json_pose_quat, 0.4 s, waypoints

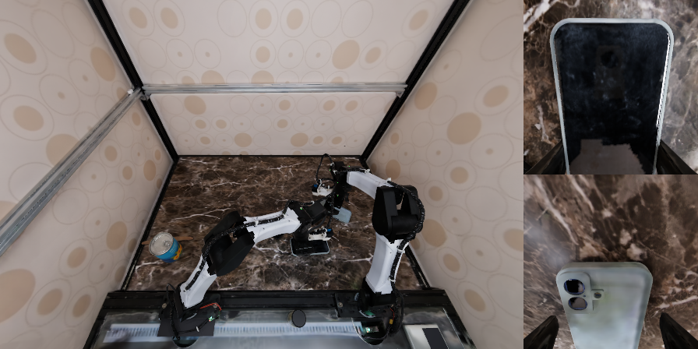R 389 -282 25, -1 0 -100, 85 -53 0, 94. L 198 -116 43, -9 -27 -96, -99 -5 11, 74. Camera -60 61 798, 64 -1 -77, -1 -100 1
{"right": {"position": [0.389, -0.282, 0.025], "rotation": [0.001, -0.874, -0.486, 0.002], "gripper": 0.094}, "left": {"position": [0.198, -0.116, 0.043], "rotation": [0.132, 0.721, -0.678, 0.058], "gripper": 0.074}}

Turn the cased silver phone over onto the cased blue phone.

{"right": {"position": [0.370, -0.247, 0.098], "rotation": [0.073, -0.907, -0.384, -0.160]}, "left": {"position": [0.232, -0.079, 0.128], "rotation": [0.335, 0.790, -0.465, 0.218], "gripper": 0.033}}
